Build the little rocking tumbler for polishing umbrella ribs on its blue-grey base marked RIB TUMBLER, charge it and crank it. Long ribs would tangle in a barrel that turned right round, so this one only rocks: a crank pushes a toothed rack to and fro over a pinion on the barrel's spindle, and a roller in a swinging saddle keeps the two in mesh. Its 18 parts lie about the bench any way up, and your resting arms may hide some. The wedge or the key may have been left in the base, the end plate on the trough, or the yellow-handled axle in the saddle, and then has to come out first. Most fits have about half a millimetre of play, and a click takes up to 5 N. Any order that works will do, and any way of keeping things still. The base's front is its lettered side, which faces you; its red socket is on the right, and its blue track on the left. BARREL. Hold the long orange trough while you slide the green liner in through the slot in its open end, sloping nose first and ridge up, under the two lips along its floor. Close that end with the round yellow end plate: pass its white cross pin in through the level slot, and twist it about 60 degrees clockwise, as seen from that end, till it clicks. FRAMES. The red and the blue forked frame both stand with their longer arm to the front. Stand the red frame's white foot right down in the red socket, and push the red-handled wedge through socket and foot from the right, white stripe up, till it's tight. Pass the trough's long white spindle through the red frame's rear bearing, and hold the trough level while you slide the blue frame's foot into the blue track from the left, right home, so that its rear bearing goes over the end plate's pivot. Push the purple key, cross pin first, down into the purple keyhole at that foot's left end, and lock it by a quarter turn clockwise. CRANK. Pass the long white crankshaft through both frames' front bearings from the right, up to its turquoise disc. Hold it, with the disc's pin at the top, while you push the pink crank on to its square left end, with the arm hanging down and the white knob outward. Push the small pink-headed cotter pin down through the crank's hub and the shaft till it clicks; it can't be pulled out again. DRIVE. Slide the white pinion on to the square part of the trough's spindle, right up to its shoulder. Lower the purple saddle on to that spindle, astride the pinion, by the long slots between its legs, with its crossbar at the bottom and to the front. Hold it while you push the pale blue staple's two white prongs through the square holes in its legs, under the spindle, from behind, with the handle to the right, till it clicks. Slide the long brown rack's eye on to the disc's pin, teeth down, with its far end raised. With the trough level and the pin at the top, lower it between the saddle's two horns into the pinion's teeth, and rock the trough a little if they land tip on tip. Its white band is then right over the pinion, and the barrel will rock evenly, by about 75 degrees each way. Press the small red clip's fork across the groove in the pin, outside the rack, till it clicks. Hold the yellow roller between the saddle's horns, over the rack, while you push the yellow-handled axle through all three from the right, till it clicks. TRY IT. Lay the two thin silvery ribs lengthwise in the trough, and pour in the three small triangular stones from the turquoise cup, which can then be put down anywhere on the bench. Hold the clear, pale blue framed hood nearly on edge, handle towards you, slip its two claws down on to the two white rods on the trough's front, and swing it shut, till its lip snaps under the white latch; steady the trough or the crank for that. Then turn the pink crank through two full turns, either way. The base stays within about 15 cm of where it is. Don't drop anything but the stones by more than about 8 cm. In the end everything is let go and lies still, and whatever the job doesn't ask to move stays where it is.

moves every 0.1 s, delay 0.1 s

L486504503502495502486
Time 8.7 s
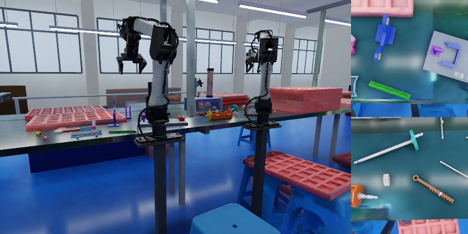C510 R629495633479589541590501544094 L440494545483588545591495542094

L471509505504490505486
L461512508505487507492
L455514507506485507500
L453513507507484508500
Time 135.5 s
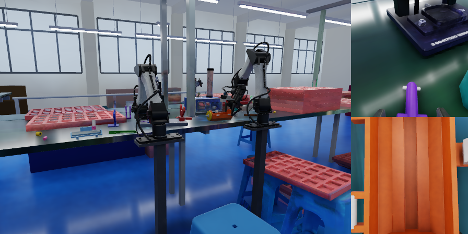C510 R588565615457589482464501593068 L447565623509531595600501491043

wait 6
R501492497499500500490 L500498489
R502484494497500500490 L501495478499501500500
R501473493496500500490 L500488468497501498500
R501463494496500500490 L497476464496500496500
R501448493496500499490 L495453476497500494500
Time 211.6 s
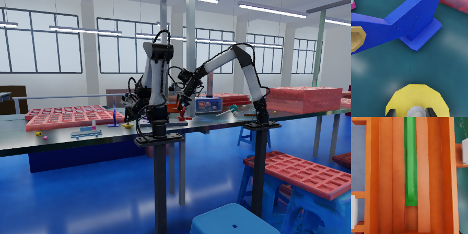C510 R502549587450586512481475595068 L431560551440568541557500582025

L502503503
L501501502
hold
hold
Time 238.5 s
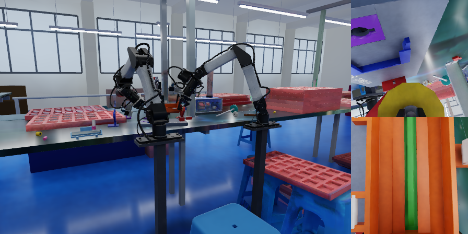C510 R501549587449585512481476595068 L458549578565568534480471594010

hold
hold
hold
hold
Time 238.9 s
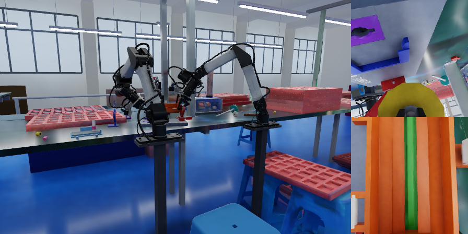C510 R501549587449585512481476595068 L457549579565568534480472594010

hold
L501497500
L501494500501502500491
L502492499
L502491499501503500491
L503494498
L502495499
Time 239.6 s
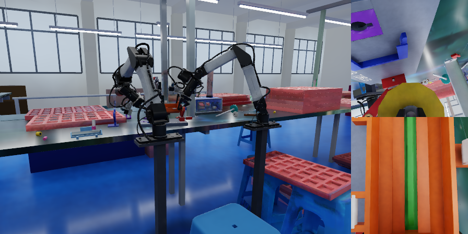C510 R501549587449585512481476595068 L457546579565568534482471594010

L502498499
L502499499
L502500499
hold
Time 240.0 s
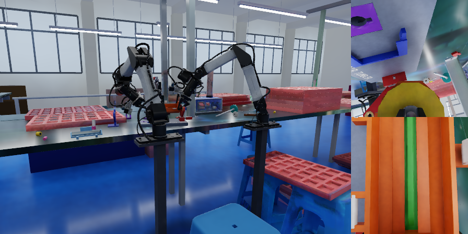C510 R501549587449585512482476595068 L457546578566568533482471594010

hold
hold
L501501500
L501502500
L501501500
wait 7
L500502501
L500503502
L500502502
L500501502
hold
hold
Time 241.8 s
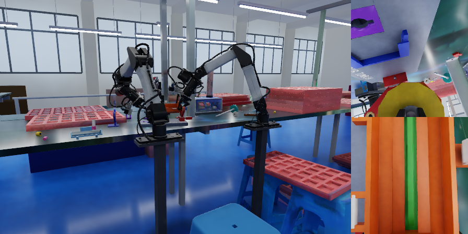C510 R501549587449585512482476595068 L457547578566568533482471594010

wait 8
L501500502
L503500503
L505500503
L507499502
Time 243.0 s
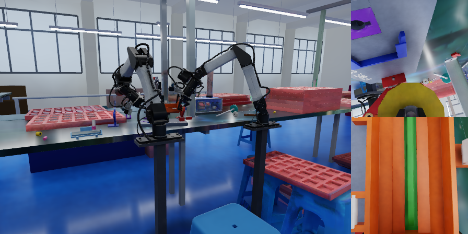C510 R501549587449585512482476595068 L457547579565568534482471594010

L508499500
L507499497500500499491
L506498496
L505496496
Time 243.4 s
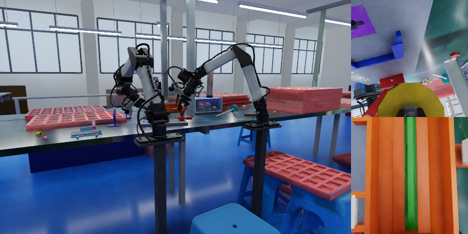C510 R502549587450586512482475595068 L458547580566567534482471594010

L504496497
L504497496501501500491
L504497496
L504498497
L505498497500501500491
L505498497
L505497497
L505496498
L504495498
L503495498501500500491
L506495499
L510495499501500499491
L511495500
L513494500
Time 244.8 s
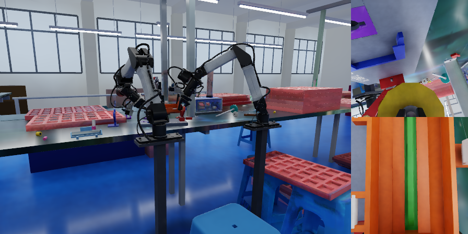C510 R502549587450586513482475595068 L459548580566567535480471594010

R499499499 L515494499
R499499499 L515493498501502500491
R498499499 L516492498500503499491
R499499499 L519490497500504497491
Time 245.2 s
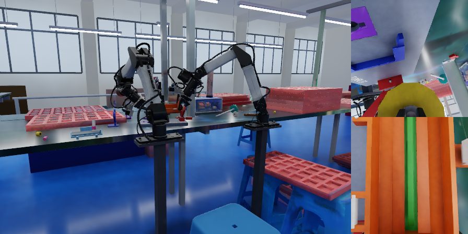C510 R502549587451586513482475595068 L459548580565567536479471593010

R498499499 L521489497500504496491
R499499499 L524488497499504495491
L524488497499504494491
L527487496499505494491
L526487496499504493491
L519487495499502494491
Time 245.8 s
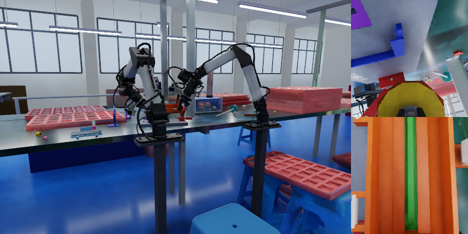C510 R502549587450586513482475595068 L462548580567566534482471594009

L519487495499502494492
L518487495499502494492
L518487495499502494492
L518487495499502494492
L519487495499502494492
L518487495499502494492
L518488495499502494492
L518488495499502494492
L509490497500499499492
L502492499501497503492
L498493500502496505492
L499491502510497505492
L500489504518499505492
